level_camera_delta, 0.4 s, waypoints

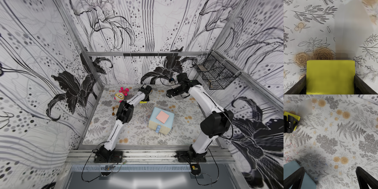R 263 584 495, -19 88 44, 92 0 40, 91. L 9 771 567, -8 90 42, 99 5 10, 74. Camera 799, 0 77 64, 100 0 0

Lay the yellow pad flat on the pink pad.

R500500500500500500501 L535334391508515496487
